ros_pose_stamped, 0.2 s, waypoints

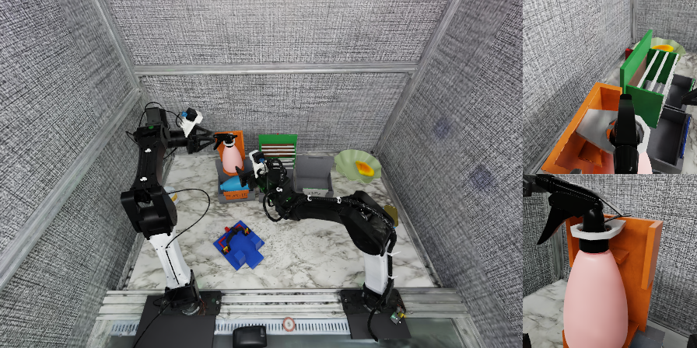R 419 111 263, 82 57 3, 56 -83 3, 92. L 479 251 346, 42 -87 -28, -91 -41 -8, 40. Camera -156 56 856, 66 1 -75, -1 -100 -2
right_pose: {position: {x: 0.4187, y: 0.1113, z: 0.2626}, orientation: {x: -0.661, y: -0.216, z: -0.690, w: 0.202}}
right_gripper: {position: 0.0920}
left_pose: {position: {x: 0.4788, y: 0.2511, z: 0.3456}, orientation: {x: 0.659, y: -0.454, z: 0.521, w: 0.298}}
left_gripper: {position: 0.0401}

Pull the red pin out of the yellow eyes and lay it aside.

right_pose: {position: {x: 0.4205, y: 0.1124, z: 0.2531}, orientation: {x: -0.666, y: -0.220, z: -0.682, w: 0.206}}
right_gripper: {position: 0.0931}
left_pose: {position: {x: 0.4617, y: 0.2654, z: 0.3304}, orientation: {x: 0.694, y: -0.422, z: 0.481, w: 0.330}}
left_gripper: {position: 0.0399}
